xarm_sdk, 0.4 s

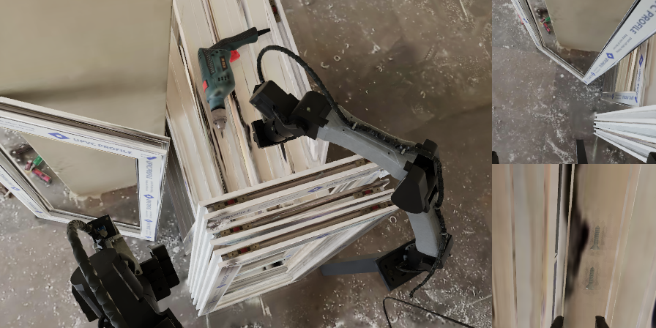R 445 -54 660, 19 9 -98, -10 -99 -11, 21. L 276 350 921, 50 -1 -86, 0 -100 1, 93. Camera 225 317 1612, 17 -30 -94, -43 -88 21
right.set_servo_cartesian([444.7, -54.3, 659.8, -173.5, -10.3, -7.0])
right.set_gripper_position(192)
left.set_servo_cartesian([275.9, 350.3, 920.7, 179.5, -30.2, 0.3])
left.set_gripper_position(850)

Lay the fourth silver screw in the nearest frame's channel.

right.set_servo_cartesian([446.4, -60.4, 644.5, -173.8, -9.0, -8.6])
right.set_gripper_position(204)
left.set_servo_cartesian([275.9, 350.3, 920.6, 179.5, -30.2, 0.4])
